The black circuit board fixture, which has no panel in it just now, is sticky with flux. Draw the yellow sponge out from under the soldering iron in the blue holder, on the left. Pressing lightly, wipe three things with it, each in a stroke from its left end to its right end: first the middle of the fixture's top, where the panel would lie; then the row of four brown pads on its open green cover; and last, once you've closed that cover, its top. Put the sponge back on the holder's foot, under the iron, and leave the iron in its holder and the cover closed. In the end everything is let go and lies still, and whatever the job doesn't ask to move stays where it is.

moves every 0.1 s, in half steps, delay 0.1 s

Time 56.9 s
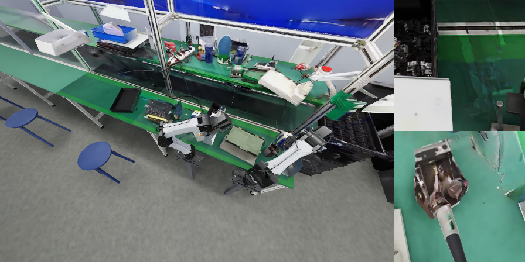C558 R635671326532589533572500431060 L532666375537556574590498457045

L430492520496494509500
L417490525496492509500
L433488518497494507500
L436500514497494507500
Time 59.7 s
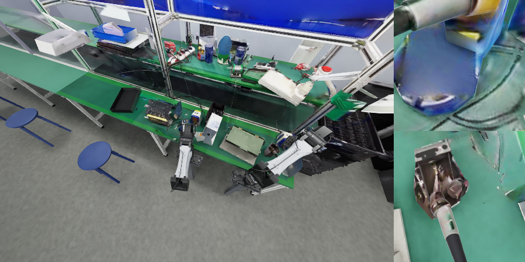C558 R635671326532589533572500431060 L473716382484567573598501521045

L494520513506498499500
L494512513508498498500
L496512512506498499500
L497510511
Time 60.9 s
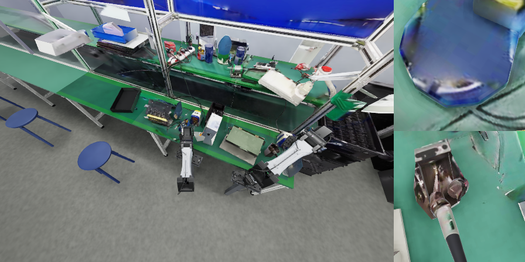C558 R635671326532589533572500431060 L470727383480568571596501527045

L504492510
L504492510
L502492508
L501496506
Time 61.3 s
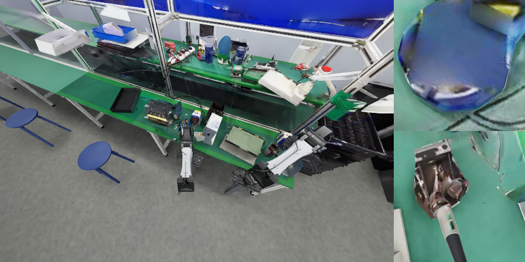C558 R635671326532589533572500431060 L470726383480567572596500527045

hold
hold
hold
hold
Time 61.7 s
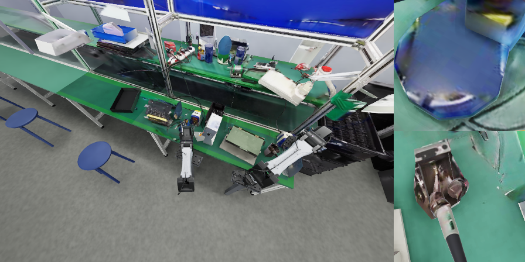C558 R635671326532589533572500431060 L470725384481565573597499526045

hold
hold
hold
hold
hold
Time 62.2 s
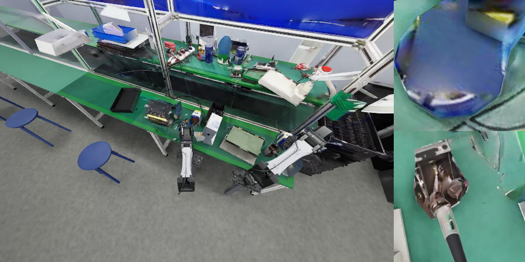C558 R635671326532589533572500431060 L470725384481566573597499526045

L498506508
L497510518
L495514526503502501500
L497508533508502502500
L497500537513502502500
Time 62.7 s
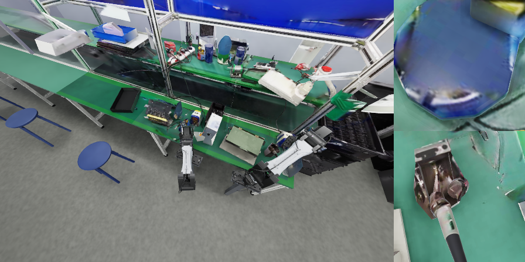C558 R635671326532589533572500431060 L469730386480568570596500527045

L499494540513504502500
L498492539513504502500
L497492537514502501500
L497492537515502502500
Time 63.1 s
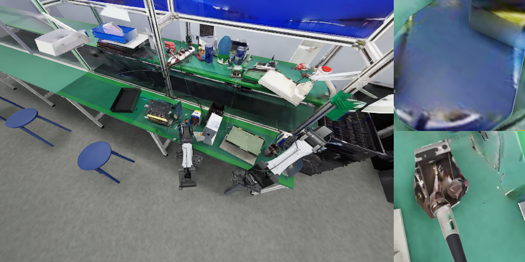C558 R635671326532589533572500431060 L469732389480568571597500526045

L497492537515502502500
L496490535513502502500
L496488535513502502500
L496484535514502501500
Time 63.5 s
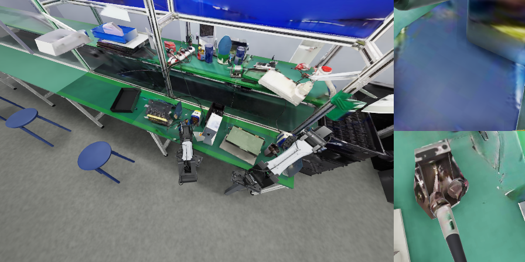C558 R635671326532589533572500431060 L468734393480566572597501526045

L498486534514502501500
L497486533513502502500
L497486533513502502500
L495486534513502502500
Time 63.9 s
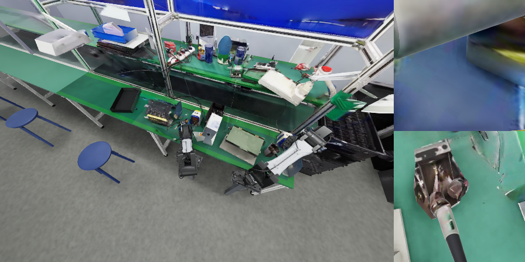C558 R635671326532589533572500431060 L468735396480565573597500526045

L494484532513502502500
L495484534513502502500
L496484531513502502500
L497484525510502501500
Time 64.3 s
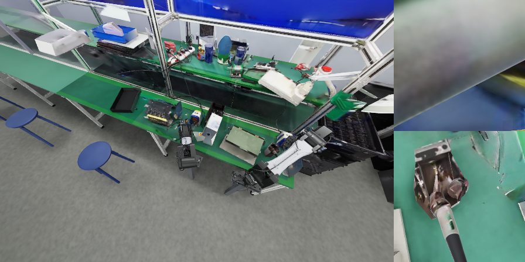C558 R635671326532589533572500431060 L466735399480564574597500526045

L497484525510502501500
L497488525508502502500
L498488523507502500500
L499488522507502500500
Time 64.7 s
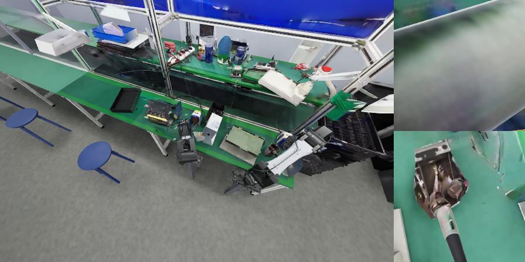C558 R635671326532589533572500431060 L466736402480562576597501525045

L499498514
L501498513
L502498508
L502498503
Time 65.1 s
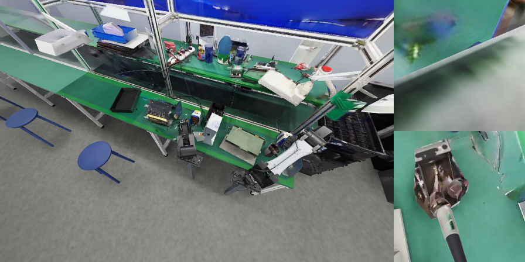C558 R635671326532589533572500431060 L465736404480561577597501525045

L504498502
L504498502
L504498502
L504498502
L504498502
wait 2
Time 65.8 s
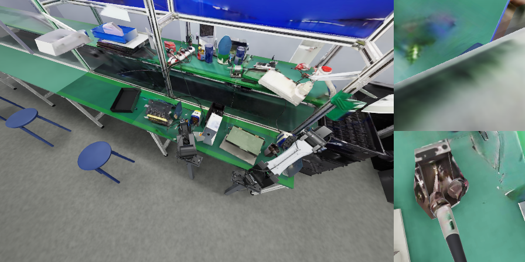C558 R635671326532589533572500431060 L465736404480561577597500525045

hold
hold
hold
L498498501503500501532
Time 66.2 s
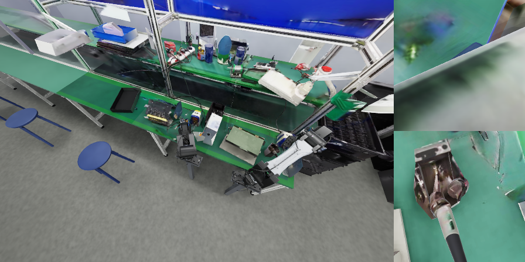C558 R635671326532589533572500431060 L465736404480561576597500525045

L498498501503500501532
L498498501503500501517
hold
L500496493
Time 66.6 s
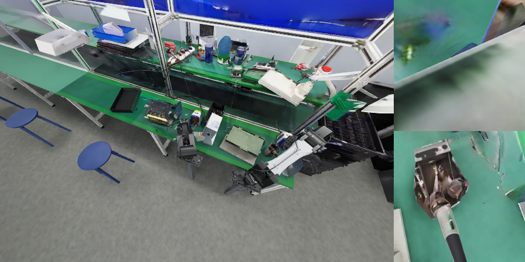C558 R635671326532589533572500431060 L466735404481561577597500524076

L502492485500498500500
L506494475
L507504465493498500500
L507518458487498498500
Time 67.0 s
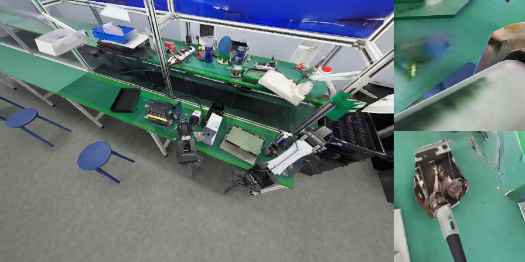C558 R635671326532589533572500431060 L466731404481557580597499524076

L507526454483496499500
L504528453483496499500
L504526453483496499500
L501526452481494500500
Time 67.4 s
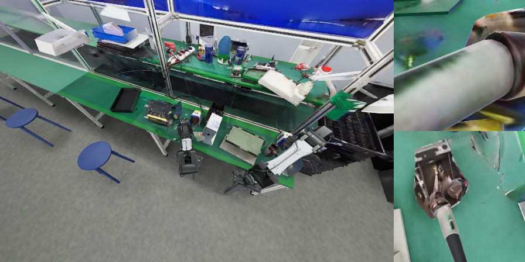C558 R635671326532589533572500431060 L468729400482557580597498523076

L503524451480494498500
L502520450480494498500
L501512448480494498500
L501500448483494499500
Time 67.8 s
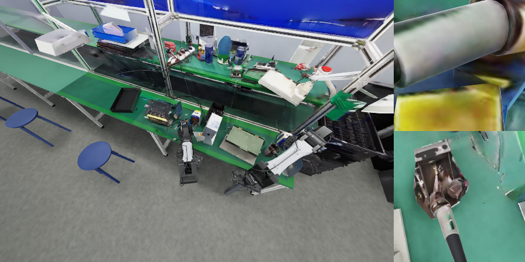C558 R635671326532589533572500431060 L469729395482559579597498523076

L501494448483494499500
L503484444483494499500
L504476439481492500500
L509448445481492500500
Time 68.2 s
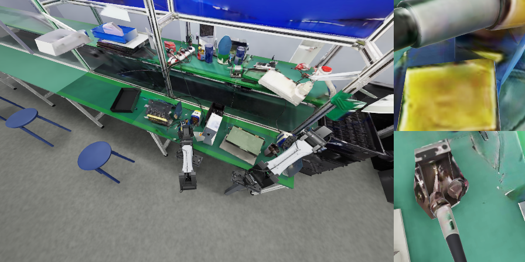C558 R635671326532589533572500431060 L471724390483561578597498523076

L508426453484492501500
L502420461485490502500
L497428469486486504500
L489466474486486504500
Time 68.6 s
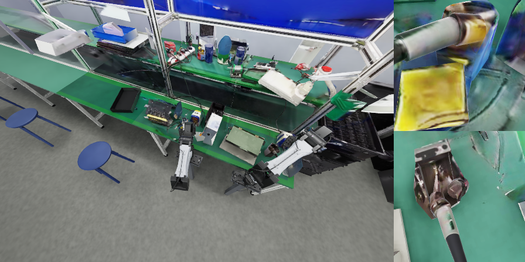C558 R635671326532589533572500431060 L475709385486563577598497521076

L483494480489486505500
L477510481491486505500
L480508487493488504500
L483504492496490505500
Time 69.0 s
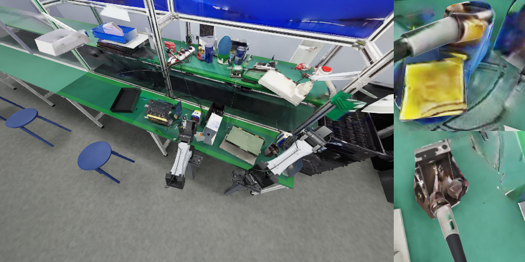C558 R635671326532589533572500431060 L475706383485566574597498523076

L485502495498492504500
L488500496498494504500
L492500498
hold
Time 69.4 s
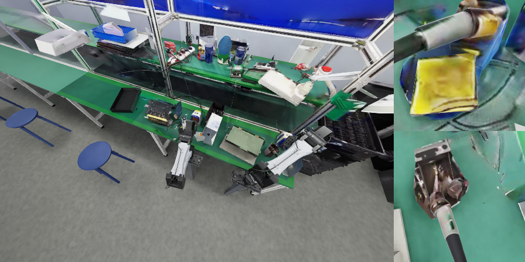C558 R635671326532589533572500431060 L474707382481567572597499526076

hold
hold
hold
hold
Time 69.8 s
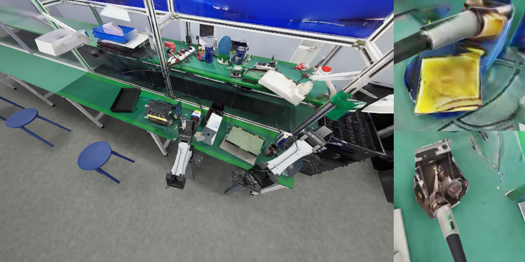C558 R635671326532589533572500431060 L473707382481567572596500526076

hold
hold
hold
hold
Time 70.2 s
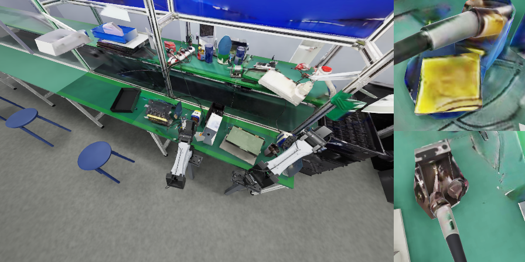C558 R635671326532589533572500431060 L473707382480567572596500526076

hold
hold
hold
hold
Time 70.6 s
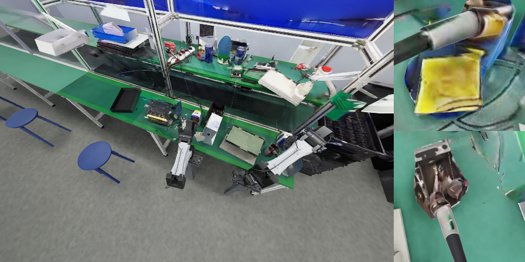C558 R635671326532589533572500431060 L473707382480567572596500526076

hold
hold
hold
hold
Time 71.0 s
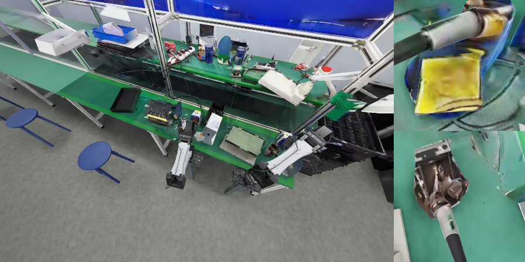C558 R635671326532589533572500431060 L473707382480567572596500526076

done
